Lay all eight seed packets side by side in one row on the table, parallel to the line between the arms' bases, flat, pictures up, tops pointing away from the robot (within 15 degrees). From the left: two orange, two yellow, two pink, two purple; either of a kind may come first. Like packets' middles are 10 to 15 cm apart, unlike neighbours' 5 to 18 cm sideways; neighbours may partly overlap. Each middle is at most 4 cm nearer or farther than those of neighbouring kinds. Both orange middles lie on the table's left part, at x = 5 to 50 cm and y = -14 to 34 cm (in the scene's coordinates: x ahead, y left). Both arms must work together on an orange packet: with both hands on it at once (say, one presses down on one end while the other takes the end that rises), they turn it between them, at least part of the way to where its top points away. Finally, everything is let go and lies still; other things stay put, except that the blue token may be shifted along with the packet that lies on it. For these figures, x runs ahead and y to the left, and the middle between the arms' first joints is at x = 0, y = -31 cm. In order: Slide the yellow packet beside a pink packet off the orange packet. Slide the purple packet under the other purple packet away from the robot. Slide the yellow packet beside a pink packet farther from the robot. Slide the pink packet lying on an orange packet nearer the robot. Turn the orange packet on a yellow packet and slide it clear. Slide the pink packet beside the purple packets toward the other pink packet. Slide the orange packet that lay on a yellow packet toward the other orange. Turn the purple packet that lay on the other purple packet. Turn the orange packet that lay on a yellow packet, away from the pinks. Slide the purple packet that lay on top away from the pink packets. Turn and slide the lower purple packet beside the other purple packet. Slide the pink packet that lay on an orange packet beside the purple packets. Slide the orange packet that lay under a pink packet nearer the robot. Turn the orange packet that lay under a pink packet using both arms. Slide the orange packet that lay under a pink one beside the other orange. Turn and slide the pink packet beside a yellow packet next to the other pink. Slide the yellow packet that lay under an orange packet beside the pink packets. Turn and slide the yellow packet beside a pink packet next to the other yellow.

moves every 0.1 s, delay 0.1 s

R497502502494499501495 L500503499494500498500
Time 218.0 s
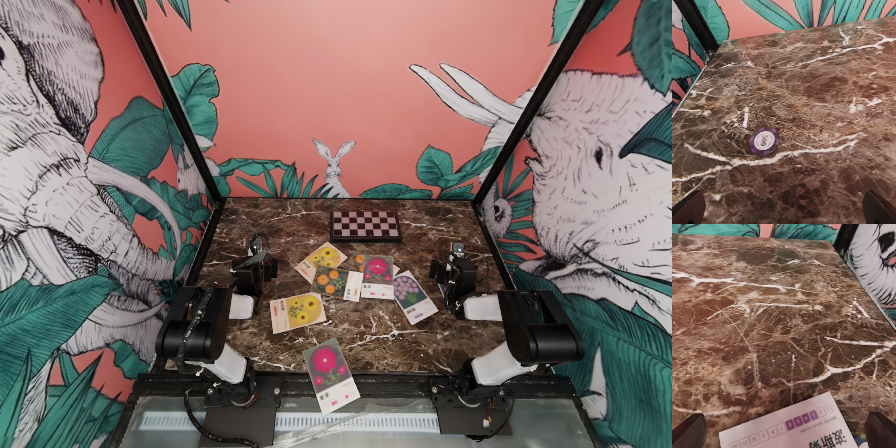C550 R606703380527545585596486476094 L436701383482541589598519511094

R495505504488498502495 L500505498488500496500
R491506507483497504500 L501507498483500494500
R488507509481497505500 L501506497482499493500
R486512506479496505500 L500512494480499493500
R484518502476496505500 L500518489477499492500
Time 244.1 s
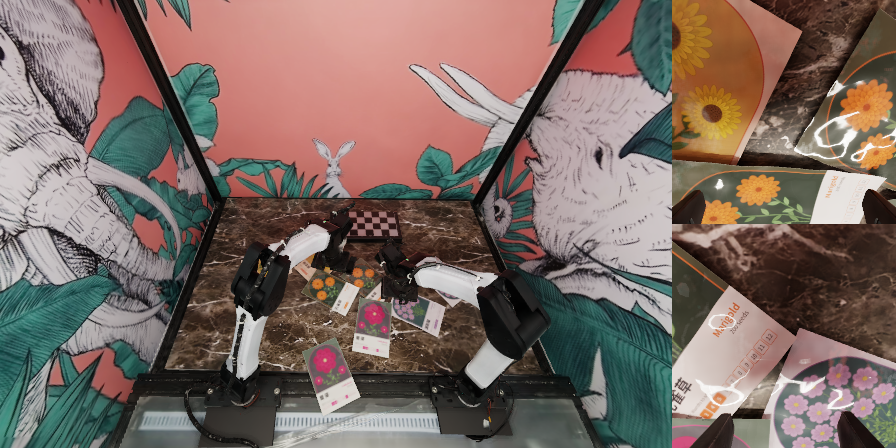C550 R559711353508598517599494490062 L508709374517598509594487467094

R532491494493484500500 L510504507506520502500
R541491493492484500500 L507504507506525502500
R532490494494488500500 L507504507505520501500
R530491493494486500500 L520508508506518501500
R532491492493484500500 L533511509507517501500
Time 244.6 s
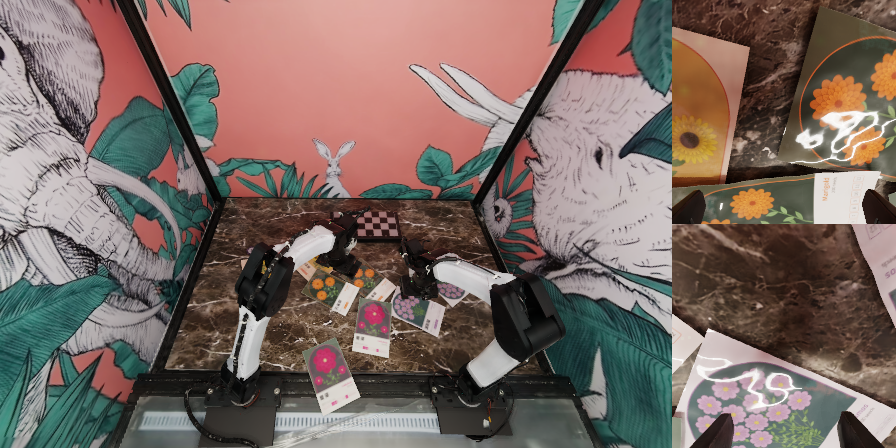C550 R571711353508599511600491502062 L509709374516598509585491449094

R541492491491483500500 L542515511509518501500
R532491492493487501500 L537513507507515500500
R530491491493486501500 L527513505506512500500
R531491491493484502500 L518512507506509500500
R539491492492483501500 L516514510506508499500
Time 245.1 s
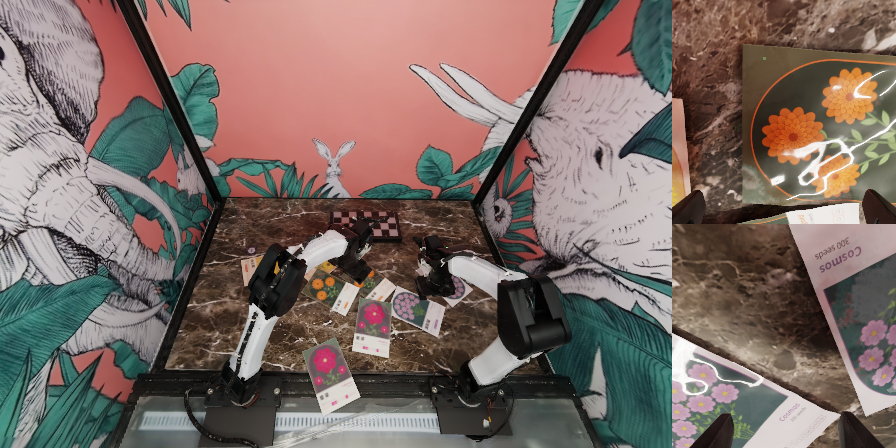C550 R585711352509599504598490516062 L518713374516598512576496435094

R530491493494487501500 L513514508505506499500
R528491494494486502500 L511513506503504499500
R531491496493485502500 L509511503502503500500
R540491497492484502500 L508511501
R530492497493487502500 L508511500
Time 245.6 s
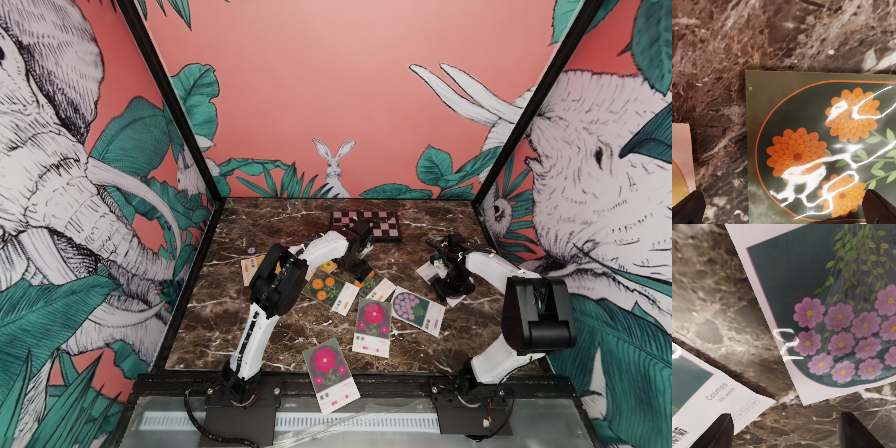C550 R599711351509600497595492529062 L520714377517597516573499432094

R525498495492486502500 L508511500
R523501494492486502500 L507510499
R524504495493487502500 L505505500
R524503496494490502500 L503500501
R519500498495490502500 L501498502
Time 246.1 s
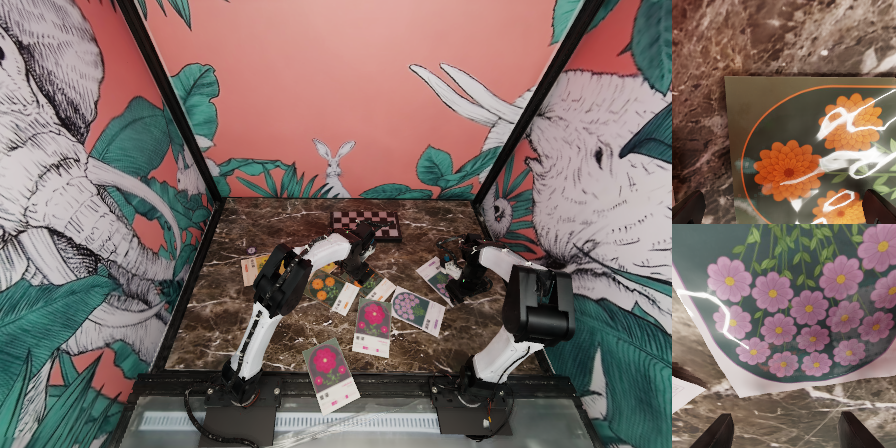C550 R611713350509599489591496540062 L521717377517597516572499431094

R513498501497492502500 L500498501
R509499501498493502500 L500498501
R506500499498495502500 L500498501
R505502500498495501500 L500498501
R505503500498496501500
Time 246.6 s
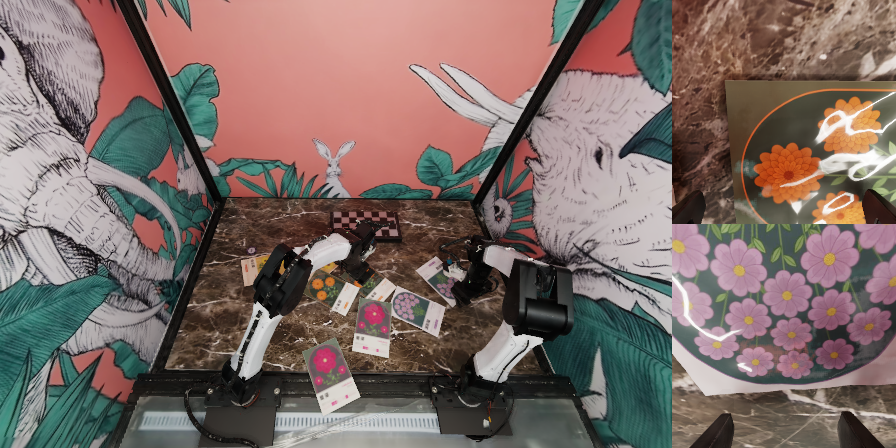C550 R615716349510598486588498548062 L522717377517597516572499430094

R505504501499496501500
R505503501499497502500
R504500500
R503498499
R502497499
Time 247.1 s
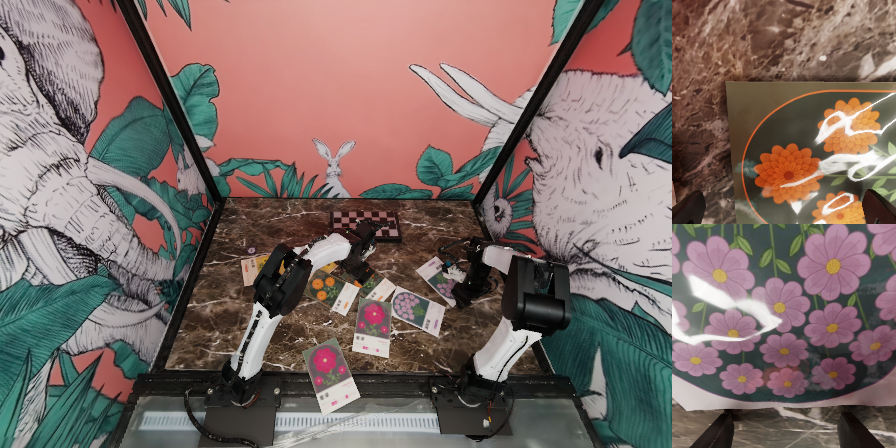C550 R616718350510598484586499551062 L522717377517597517572499430094

R501496499
R501496499
R501496498
R501496498
R500496499
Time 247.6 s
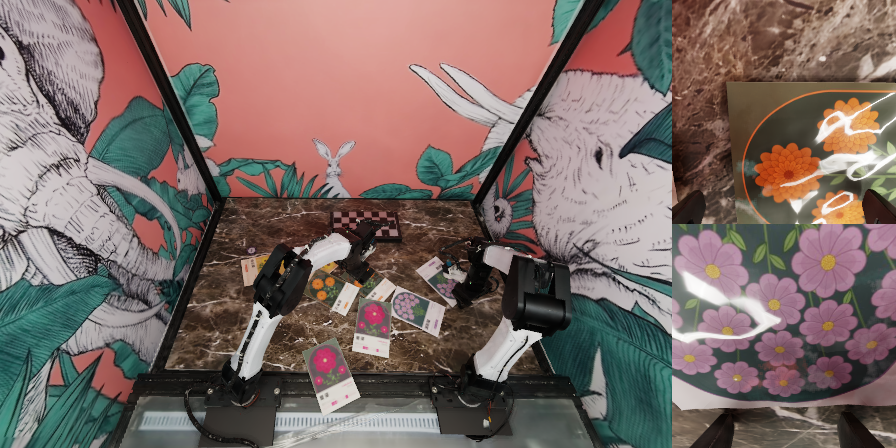C550 R617718350510598485586499551062 L522717377517597516572499430094

R499496499
R499497499
R499498499
hold
hold
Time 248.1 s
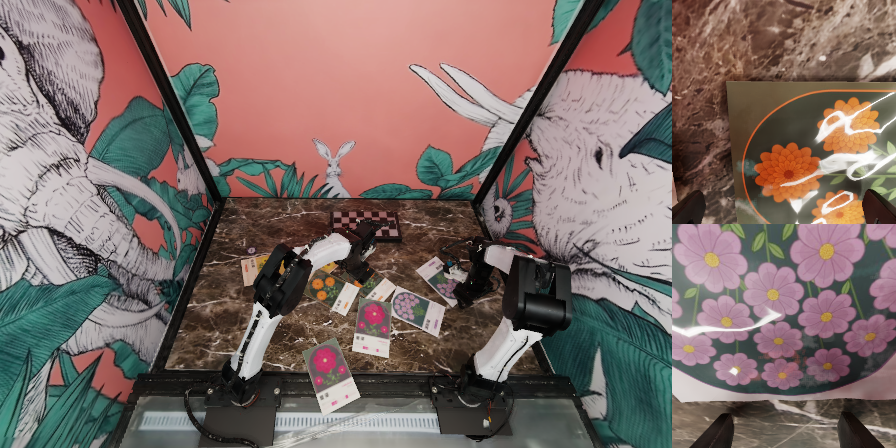C550 R617718349510598484586500552062 L522717377517597516572499430094

hold
hold
R501504500501498500500 L495490500500493500500
R502509499501495500500 L489479500500487500500
R500508502501496499500 L475483499500482500500
R497507505500497499500 L464487499501479499500
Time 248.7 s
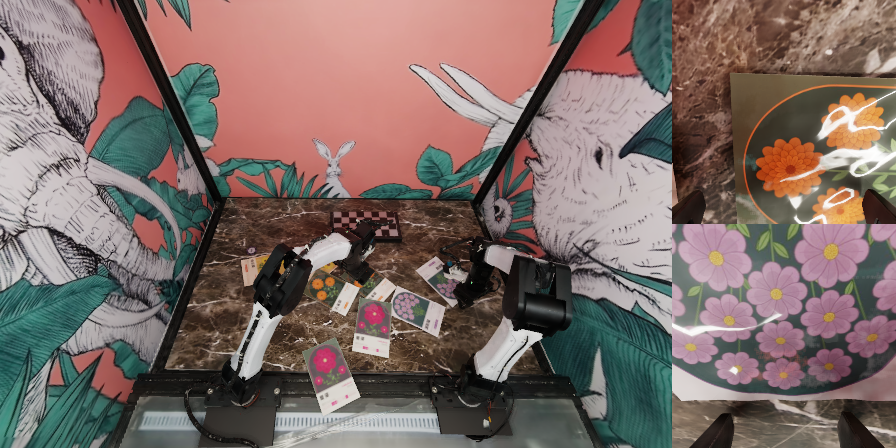C550 R617718349510598484585500553062 L521717376515598516575499434094

R495506506 L463490500502481499500
R493505510 L471500503503484499500
R490505514 L485508505504487498500
R486505519499498500500 L494507503503491498500
R483505519498497500500 L498500503503494498500
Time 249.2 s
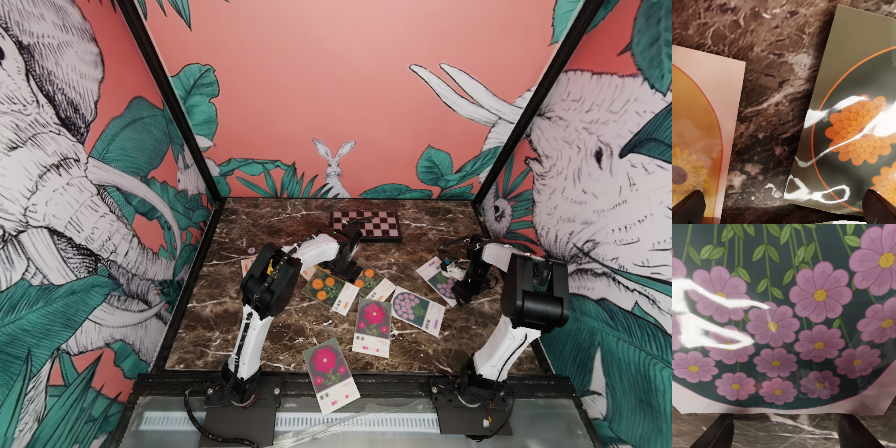C550 R615718354511598486583499556062 L509719375511598517586499449094

R481506523498493501500 L500495504503496498500
R480506527497490501500 L499495502503497499500
R479506527498489500500 L499496501502497499500
R478506526498490499500 L499496501502497499500
R480506517497493499500 L498496500502498499500
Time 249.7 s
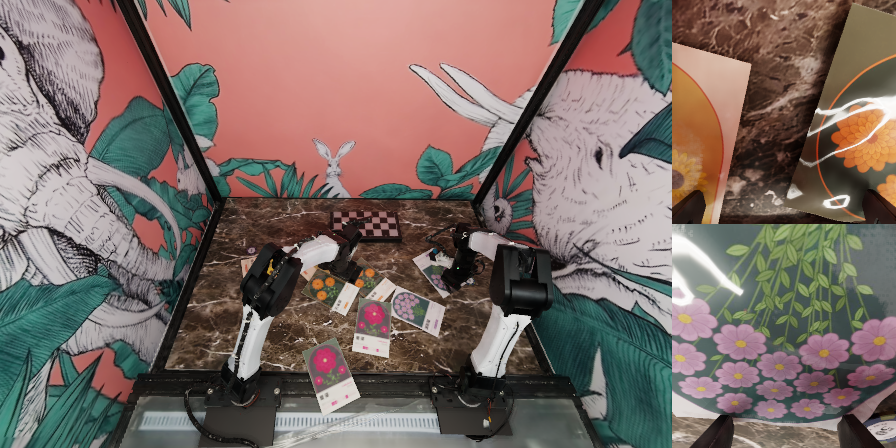C550 R609718365512599488578498563062 L510719376512598519587499451094

R483507511497496499500 L498496500
R490508503497498499500 L499496500
R495508498497500499500 L500497501
R499506495497500499500
R501504493497500499500
